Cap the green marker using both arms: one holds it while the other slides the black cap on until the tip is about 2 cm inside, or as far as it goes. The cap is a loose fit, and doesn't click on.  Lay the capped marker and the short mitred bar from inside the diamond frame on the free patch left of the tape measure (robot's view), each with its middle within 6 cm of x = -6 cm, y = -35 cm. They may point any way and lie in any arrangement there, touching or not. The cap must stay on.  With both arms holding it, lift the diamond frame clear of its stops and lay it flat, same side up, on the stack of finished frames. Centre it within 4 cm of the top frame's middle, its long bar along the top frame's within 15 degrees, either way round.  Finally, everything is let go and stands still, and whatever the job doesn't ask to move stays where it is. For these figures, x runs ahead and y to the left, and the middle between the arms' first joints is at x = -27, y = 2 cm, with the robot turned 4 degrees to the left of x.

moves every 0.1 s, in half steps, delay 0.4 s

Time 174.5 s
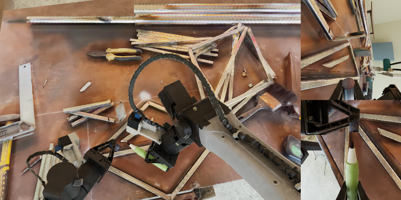C562 R499649284446582482535541584017 L476651296543535583536409520018

R506504493 L511456515518502492490
R504502493 L511454515518502492490
R503502495 L511454515518502492490
R503502497 L511452515518502492490
L511452515518502492490
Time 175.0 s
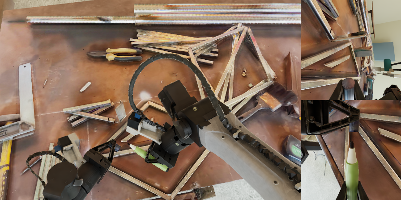C562 R500649284446582482536541584017 L476652296543536583536409520018

L511452515518502492490
L511452515520502493490
L511450515520502493490
L511450515520502493490
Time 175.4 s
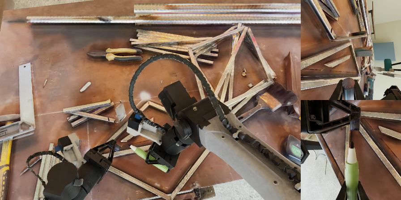C562 R500649283447583481536542583017 L476652296543536583537409521018

L511450515520502493490
L511450515520502493490
L511450515520502493490
L509454515518502492490
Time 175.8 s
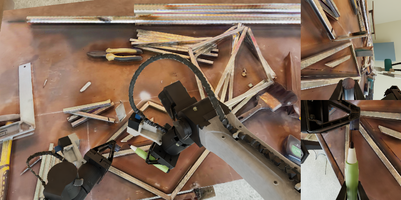C562 R500649283447583481536542583017 L476652296543536583537409521018

L507460512516500494490
L506468510512500495490
L504472509509500496490
L502476509509500496490
